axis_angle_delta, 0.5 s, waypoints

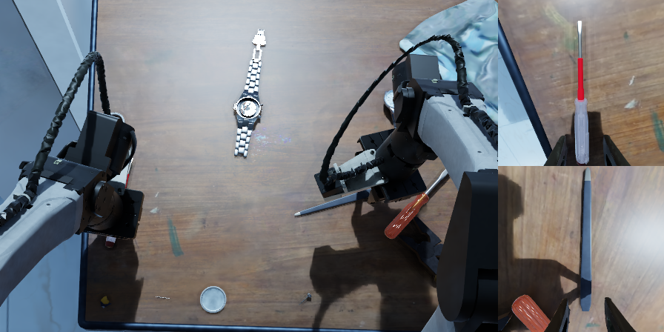R 311 -223 34, -6 15 -99, 95 32 -1, 36. L 264 157 29, 17 -3 -98, -17 -99 0, 37. Camera 7 -1 868, 38 -4 -93, -1 -100 4

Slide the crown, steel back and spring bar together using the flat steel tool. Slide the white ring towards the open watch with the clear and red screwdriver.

right position: 0.4 -0.7 -2.2; rotation: -0.95 -0.26 -0.16 3.4
left position: 0.6 0.1 -1.7; rotation: -0.82 0.08 -0.57 0.6; gripper: 3.6
